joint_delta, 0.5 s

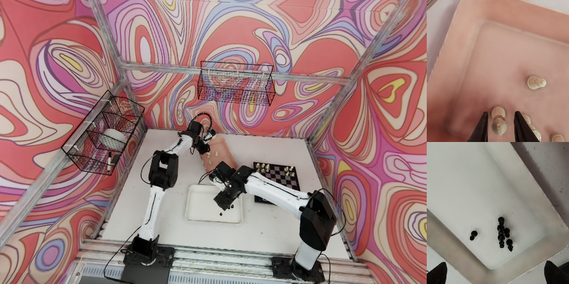R joints 52 106 85 -58 0 0, 236 -2 112, 11 15 -98, 79 -62 -1, 91. L joints -13 143 121 -38 20 30, 566 118 47, 37 -43 -82, -74 -67 2, 24. Camera -93 53 882, 65 3 -76, 7 -100 3

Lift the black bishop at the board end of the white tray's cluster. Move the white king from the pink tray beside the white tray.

R500500500501500500500 L502501487513500501499
